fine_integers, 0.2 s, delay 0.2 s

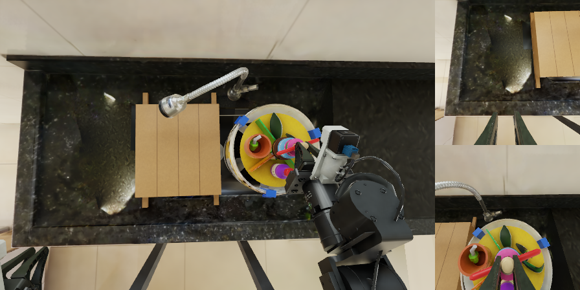R 488 -214 279, 80 -1 -60, 0 -100 1, 16. L 288 308 261, 57 0 -82, 0 -100 0, 22. Camera 459 -10 692, 8 -7 -99, -1 -100 6
48785,-21385,27905,28051,-29,13999,1578,28815,30838,26065,-29962,73,-9408,2172

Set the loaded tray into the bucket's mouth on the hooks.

49017,-21092,25849,28151,-31,13775,0,28814,30830,26086,-29961,78,-9413,2180
